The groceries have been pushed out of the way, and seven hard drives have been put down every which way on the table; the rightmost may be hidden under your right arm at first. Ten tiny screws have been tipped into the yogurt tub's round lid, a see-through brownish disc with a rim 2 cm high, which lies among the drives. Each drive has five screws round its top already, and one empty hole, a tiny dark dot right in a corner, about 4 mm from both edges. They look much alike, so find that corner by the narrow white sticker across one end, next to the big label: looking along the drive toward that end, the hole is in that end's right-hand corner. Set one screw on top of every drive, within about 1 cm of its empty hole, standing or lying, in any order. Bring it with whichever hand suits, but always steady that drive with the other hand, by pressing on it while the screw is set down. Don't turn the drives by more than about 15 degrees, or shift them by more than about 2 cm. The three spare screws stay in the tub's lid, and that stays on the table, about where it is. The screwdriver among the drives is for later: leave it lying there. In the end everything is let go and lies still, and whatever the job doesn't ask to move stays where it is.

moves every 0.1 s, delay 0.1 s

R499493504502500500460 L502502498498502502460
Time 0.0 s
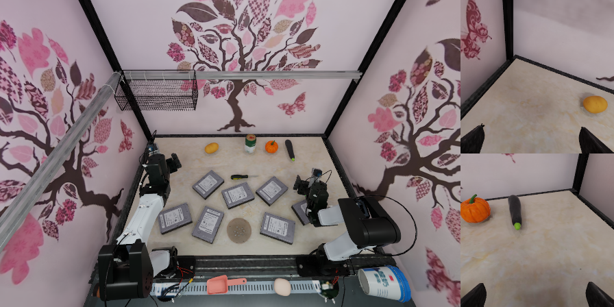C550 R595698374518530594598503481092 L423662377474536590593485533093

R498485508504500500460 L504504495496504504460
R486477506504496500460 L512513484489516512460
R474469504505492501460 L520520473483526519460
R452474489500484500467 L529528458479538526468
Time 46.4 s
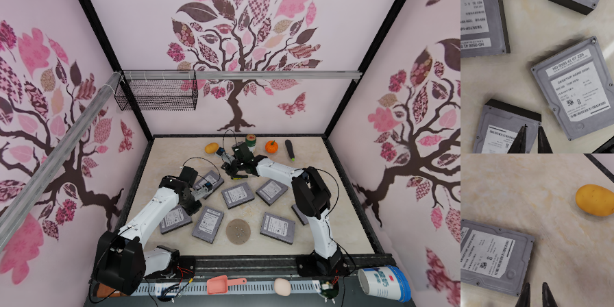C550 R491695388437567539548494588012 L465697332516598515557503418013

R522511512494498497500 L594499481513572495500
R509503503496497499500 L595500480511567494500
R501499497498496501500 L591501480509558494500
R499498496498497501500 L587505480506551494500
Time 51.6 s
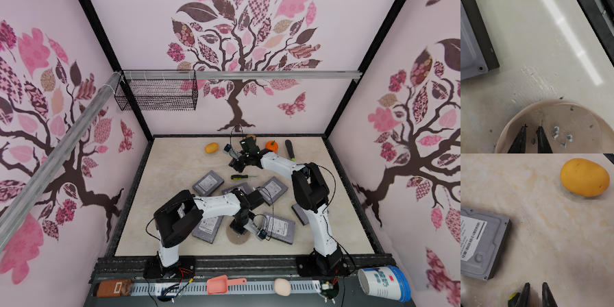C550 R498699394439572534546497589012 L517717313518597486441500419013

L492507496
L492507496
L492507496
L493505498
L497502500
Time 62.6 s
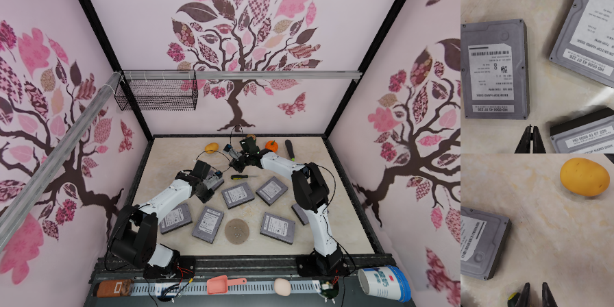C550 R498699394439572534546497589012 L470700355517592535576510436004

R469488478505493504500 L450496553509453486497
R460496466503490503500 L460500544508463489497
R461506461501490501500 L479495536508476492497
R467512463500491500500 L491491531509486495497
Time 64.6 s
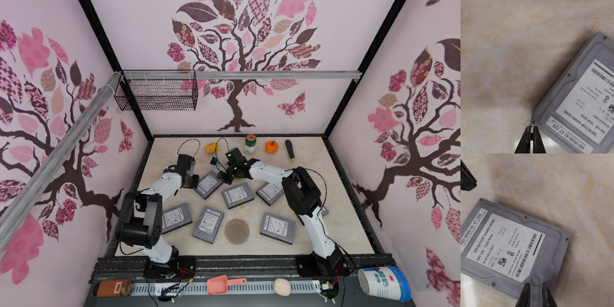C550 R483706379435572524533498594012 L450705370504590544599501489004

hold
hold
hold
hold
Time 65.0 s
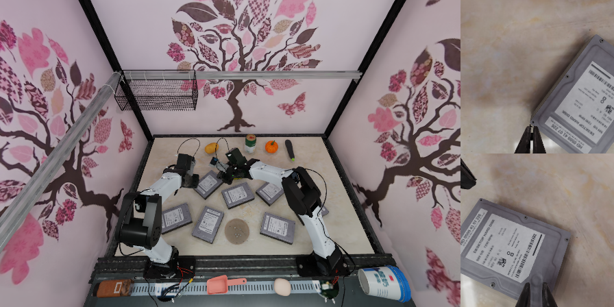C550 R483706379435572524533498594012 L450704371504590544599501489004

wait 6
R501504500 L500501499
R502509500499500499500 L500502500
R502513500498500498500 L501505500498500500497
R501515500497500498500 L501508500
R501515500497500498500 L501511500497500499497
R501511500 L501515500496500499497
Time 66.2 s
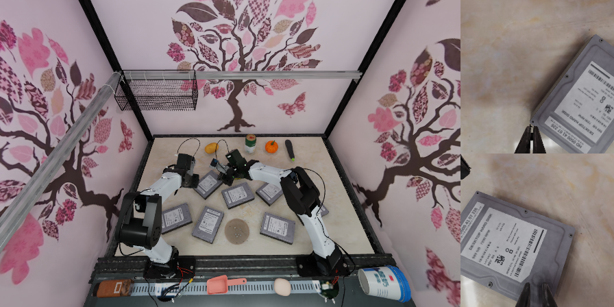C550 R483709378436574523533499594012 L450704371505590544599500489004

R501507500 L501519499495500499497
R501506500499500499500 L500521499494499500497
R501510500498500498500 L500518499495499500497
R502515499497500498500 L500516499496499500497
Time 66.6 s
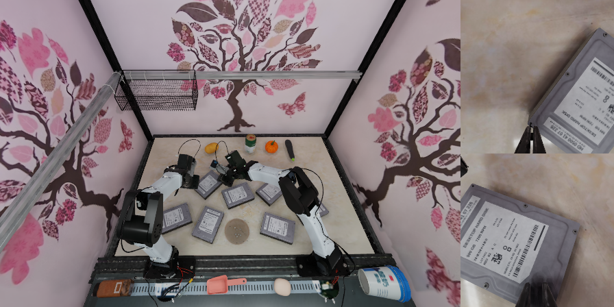C550 R483711378437575522533499595012 L451707370505591541599499488004

R502513499498500498500 L500513500497499500497
R501512499 L500513500497499500497
R501512499498500498500 L500512500
R502512499498500498500 L500511500
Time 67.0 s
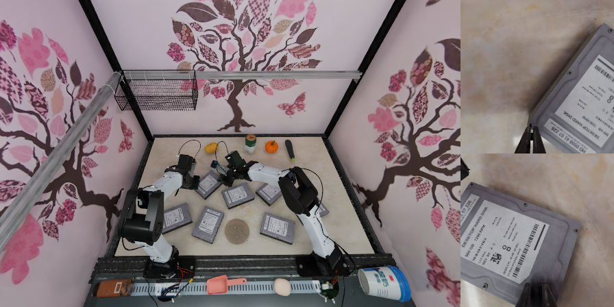C550 R483712378437575522533500595012 L451708370505591540599500488004

R502512499498500498500 L500510500
R502512499498500498500 L500510500
R502512499498500498500 L500508500
R502512499498500498500 L500505501
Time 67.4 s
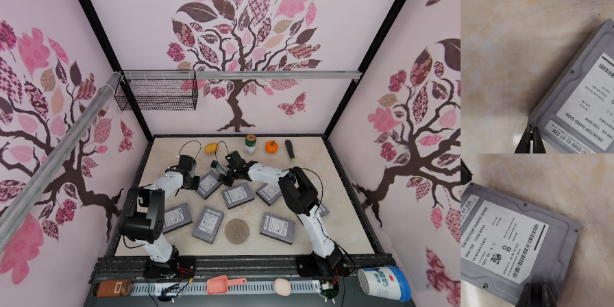C550 R483712378437574522533500595012 L451710370505592539599500488004

R502512499498500498500 L500502501
R502512499498500498500
R502512499498500498500
R502512499498500498500
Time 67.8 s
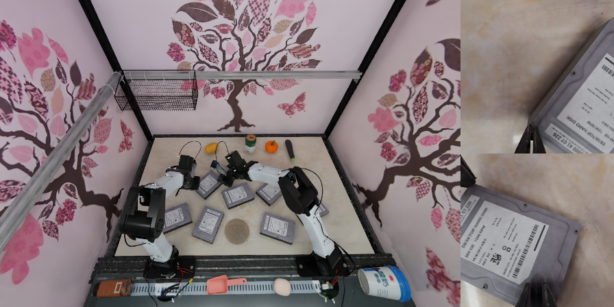C550 R483712378437574522532500595012 L451711370505592539599499489004

R502512499498500497500
R502512499498500497500
R502512499498500497500 L501501501
R503512498498500497500 L502501502
R503511498498500497500 L502501502
R504511498497501497500 L501500502
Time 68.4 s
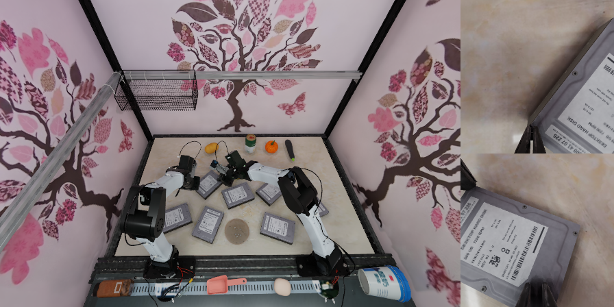C550 R483712379436574522532500595012 L451712370505592538599499489004

R504511498498501497500 L501500502
R504511497498500497500 L501501502500500501497
R503511497498500497500
R504512497497500497500
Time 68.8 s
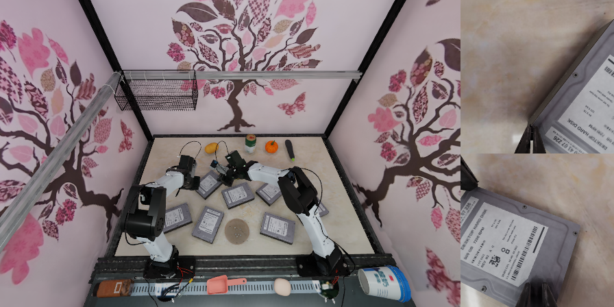C550 R483712379436574522532500595012 L451712371505592538599499490004

R504511497497500497500
R504511498498500497500
R503512497498500497500
R503511497498501497500
R504511497498501497500
R504512498498501497500
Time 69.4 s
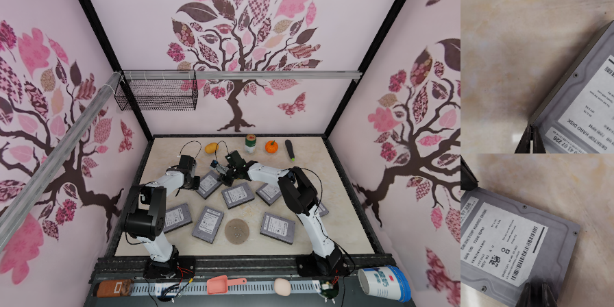C550 R483712379436574522532500595012 L451712371505593537599499490004

R504512498497500497500 L500501501500500500514
R504511498497500497500 L500501501500501500509
R504511497498500497500 L500501501500500500506
R504511497498500497500 L498501499
R504511497498500497500 L498501499
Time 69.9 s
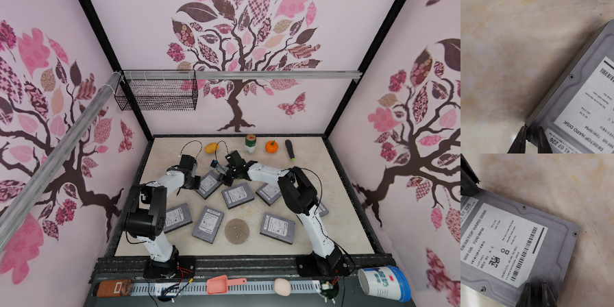C550 R483712379436574522532500595012 L452712371506592538599499489013

R504511497497500497500 L498501499
R504511497497500497500
R504511496497500497500
R504511497498500497500
R504511497498501497500
R504511497497500497500
R502503499499500499500 L500493501502500500500
R500494501501500501500 L500486503504500500500
R498475503505500504500 L504470505508501499500
R497457506509499507500 L507455506512502499500
R507435505513495510500 L519446497514507498500
R517414504517491513500 L530444487514510498500
R538411498519486515500 L548461469508518498500
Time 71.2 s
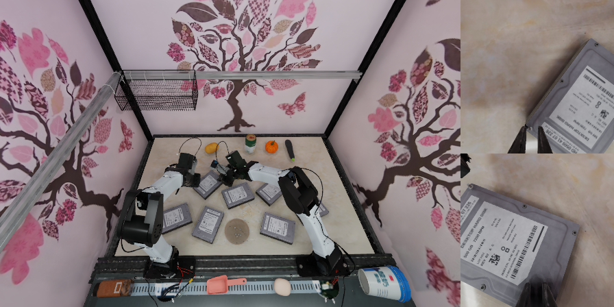C550 R484711378436573522531498595012 L454702372507588546599499487013

R552414493521482516500 L558482453501523500500
R562443478517479514500 L561501440495526502500
R564470467513478511500 L561508435493528503500
R551493460507480509500 L559507435493529504500
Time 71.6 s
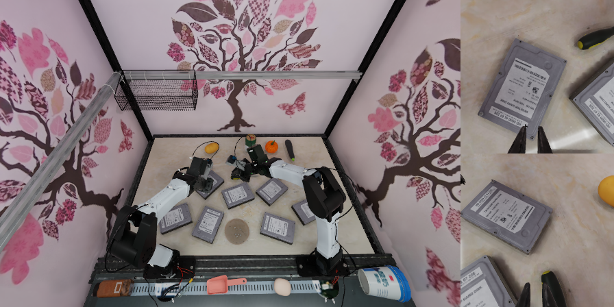C550 R505698377428566522522491597012 L474696361519586547593500463013

R539502459503482508500 L557504436495530504500
R520500470502486508500 L555504435495531504500
R507497479502489507500 L553506434495531505500
R498489489503492507500 L549510435494530506500
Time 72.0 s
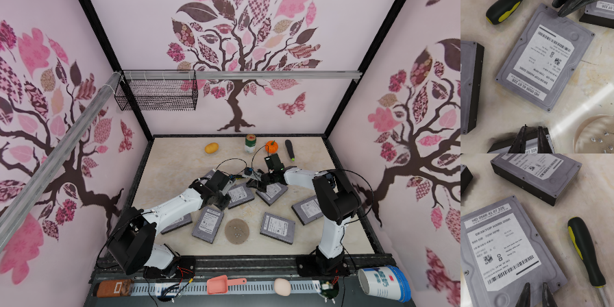C550 R520707366426566511511496599012 L496698342529589534576500435013

R495487494503494506500 L546516437493529508500
R496487495502496506500 L537519450493523509500
R497487496502497505500 L531517460494519508500
R497487496501497505500 L518513476495512507500
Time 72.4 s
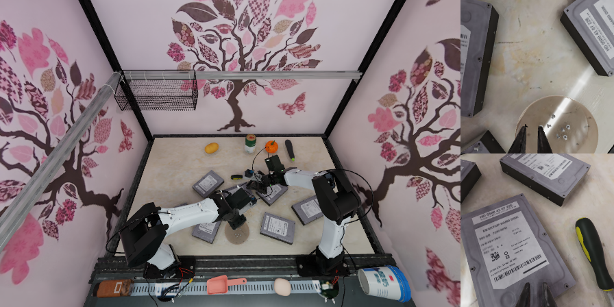C550 R520708365424565509508496600012 L511705323529594519553501415013

R497486496501497505500 L508512484495507506500
R497486496501497505500 L501508491496504505500
R497486496502497505500 L498506492496503504500
R497487497502497504500 L499501493497503502500
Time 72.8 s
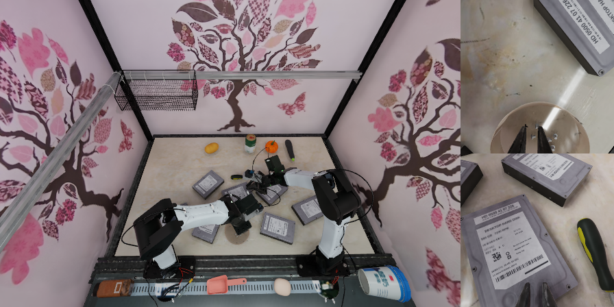C550 R520708364424564508507496600012 L514711319524596514548501412013

R498488498502498503500 L499497493498503501500
R499488500502499502500 L500495494498503500500
R500490501 L500495494
R500492501 L500495494
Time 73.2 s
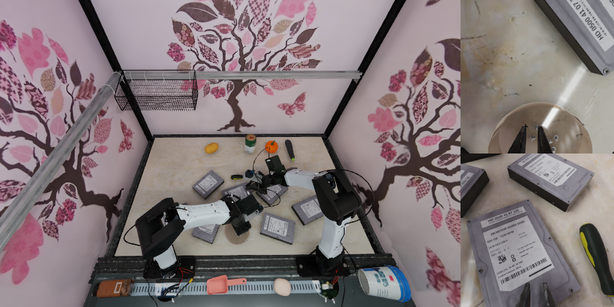C550 R519706363422562507505496600012 L514712319523596513548501412013

R500497501 L500495494
L500495495
L500495496
L500496497
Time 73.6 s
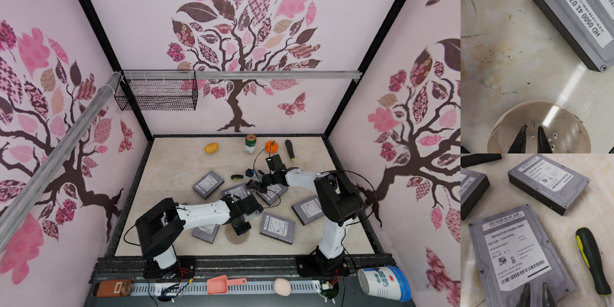C550 R519705364421561508505495600012 L514712318522597512546500411013

L500496498
L501496499
L501496500
L501497501
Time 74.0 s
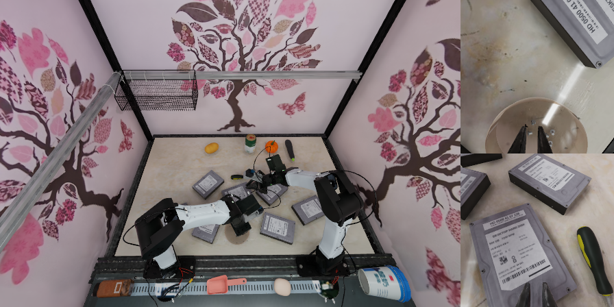C550 R519705363421562507505495600012 L514711318522597511546499411013

hold
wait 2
L499504500500499501500
L498508499500499502500
L496512498499499503500
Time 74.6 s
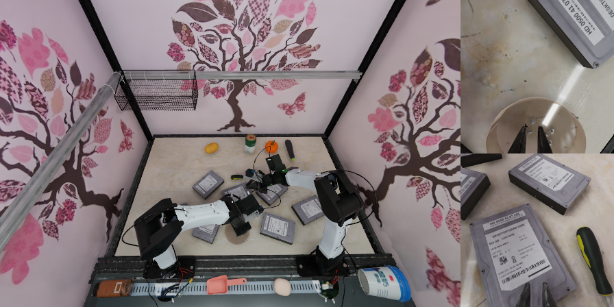C550 R519705364421561507505495600012 L514711318523597511546499411013

L494516498499499503500
L493519498498499504500
L492523498498499505500
L491525497498499506500
L490525497498499506500
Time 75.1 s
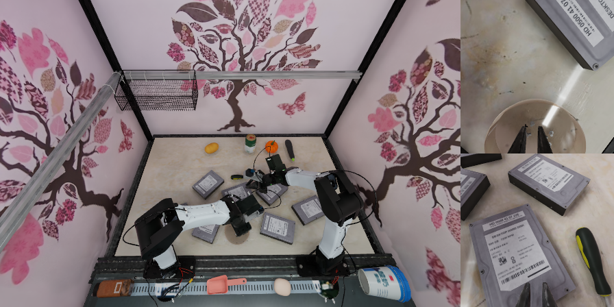C550 R519705364421561507505495600012 L514712318523597511545499411013

L491522497498499505500
L491520497498499505500
L492519497498499505500
L491518497498499505500
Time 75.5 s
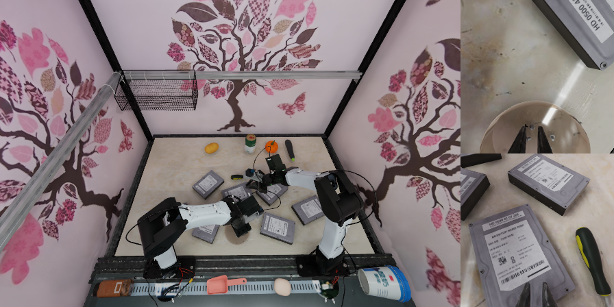C550 R519705364421561508505495600012 L514714317522597510545499411013

L491517497498499504500
L492516497499499504500
L492516497499499504500
L491515497499499504500
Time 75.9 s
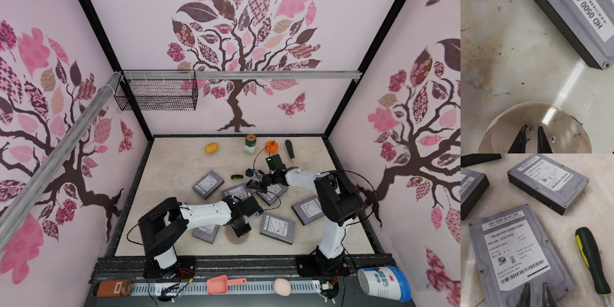C550 R519705364422562508506495600012 L514715317521597510545499411013

L492513497499499504500
L495508499
L499503500
hold
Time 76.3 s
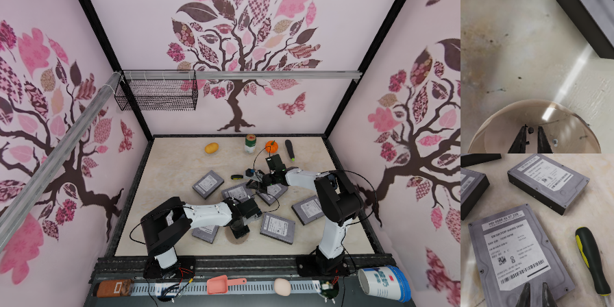C550 R519705364422562508506495600012 L512718316518598508545499411013

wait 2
L499500501
L499499500
L502499501
L504499503
L504499502
L504499502
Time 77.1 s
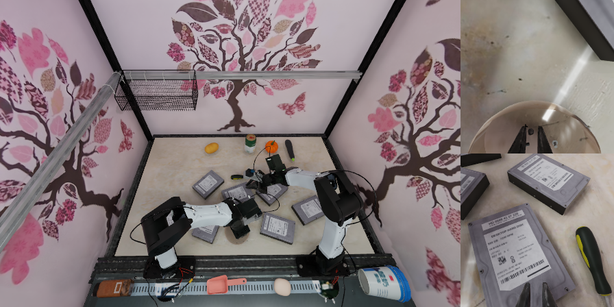C550 R519705364422562508506495600012 L512718316518598509546500411013

L503500502
L502500502
L502500502
L502500502
L502500502
L502500502
L502500502
L502500502
L502500502
L502500502
L502500501499500500488
L502500502499500500488
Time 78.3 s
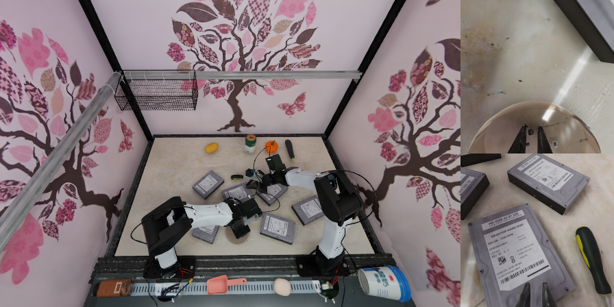C550 R519705364422562508506495600012 L512718317518598509546500411008

hold
hold
hold
hold
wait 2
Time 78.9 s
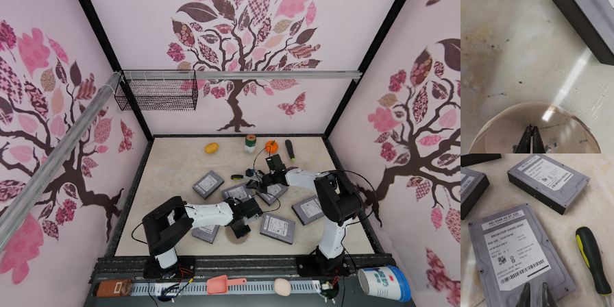C550 R519705364422562508506495600012 L513718317518598509546500411004

hold
L509490504502500496498
L516479508504500493498
L523458512506500487498
L528438517509500482498
L514424516511498480498
L497419514511495479498
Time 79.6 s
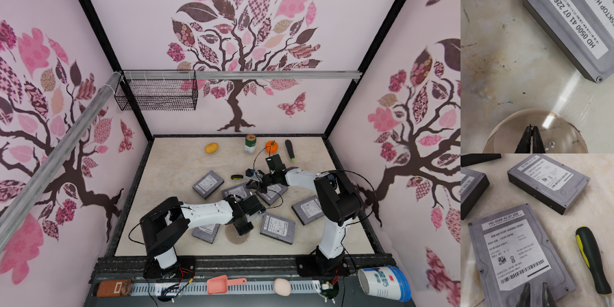C550 R519705364422562508506495600012 L517710319526596513546500411004

L467436513510490483498
L444456513508485487498
L430489525504478493498
L429508538502472496498
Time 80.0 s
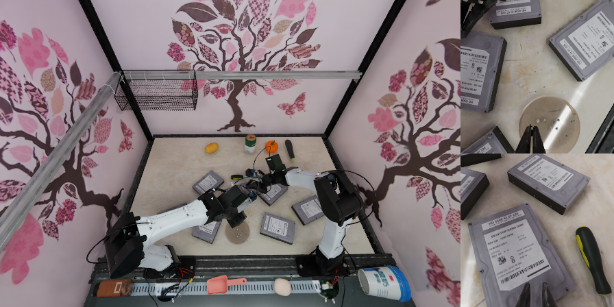C550 R519705364422562508506495600012 L508691324541587527555500417004

L452516558501472498498
L476515569502475497498
L497509576504481497498
L506503579505484496498
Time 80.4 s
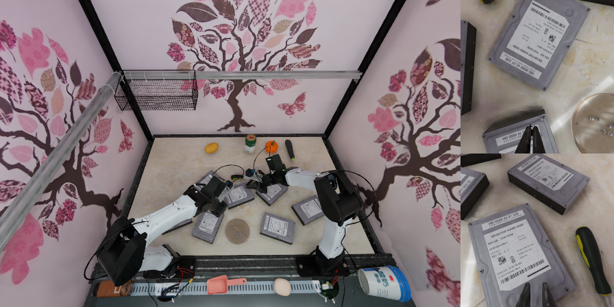C550 R519705364422562508506495600012 L489701339527590533578500438004

L509493572507488495498
L508491561507491495498
L506492540505495497498
L505494526504497498498
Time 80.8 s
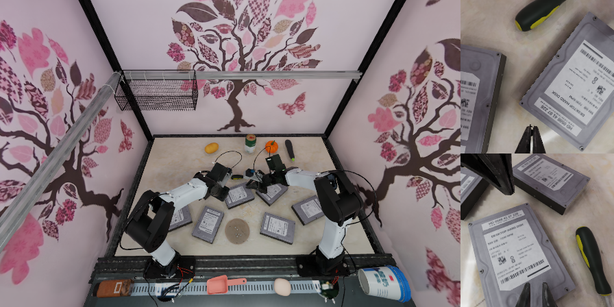C550 R519705364422562508506495600012 L490706358522591536585500448004

L504494516503498498498
L503493512503498498498
L502490512504499498498
L502488512505499497498
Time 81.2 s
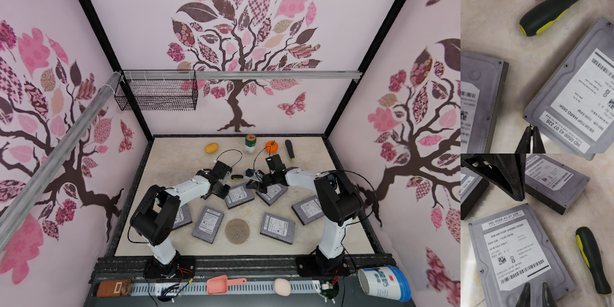C550 R519705364422562508506495600012 L490708360521592534586500449004

L503486512505499497498
L503486512505499497498
L503486511505499497498
L503486511505499497498
L503488510505499497498
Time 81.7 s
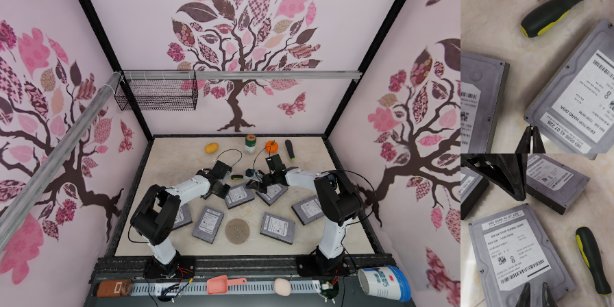C550 R519705364422562508506495600012 L490708361521591535586500450004

L502490508504500498498
L502492504
L501493502
L501495501
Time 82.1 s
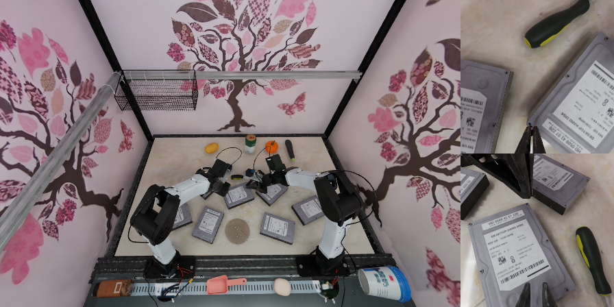C550 R519705364422562508506495600012 L491706363522590537587500450004

L500496500
L500497500
L500498500
hold
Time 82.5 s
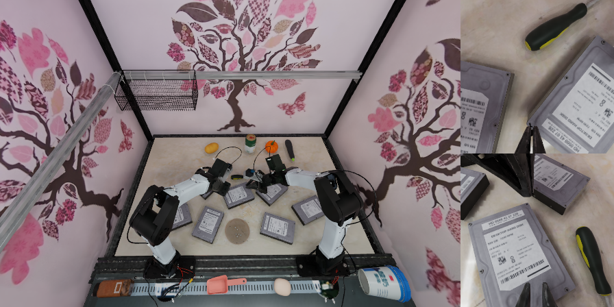C550 R519705364422562508506495600012 L491705363523590538587500450004

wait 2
R501503499
R501507499498500499500 L500502499
R502511499 L500503499
R503513499497500499500 L500503499
R503512498497500499500 L499506499498500501498
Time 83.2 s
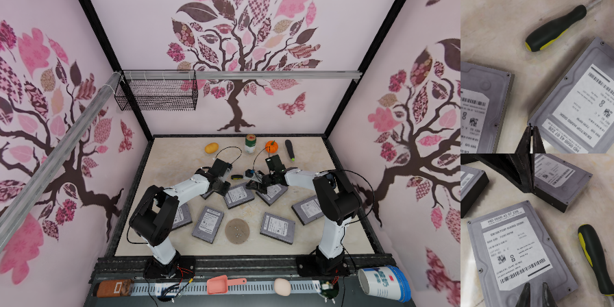C550 R519707364422562507506496600012 L491705364523589539587500450004

R503511498497500499500 L499510498497500502498
R503510499 L499513498497500502498
R502510499497500499500 L498516497496500503498
R502509499 L498519497495500503498
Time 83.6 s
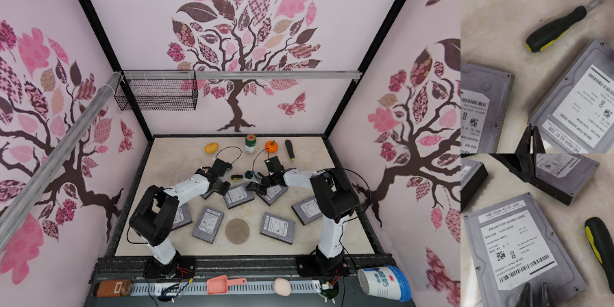C550 R520710363423564505506499600012 L491705364523589539587500450004

R502508499498500499500 L498522496494500504498
R503510498497500499500 L498521496494500503498
R503513498497500499500 L498519496495500503498
R503513497497500499500 L499515497496500502498
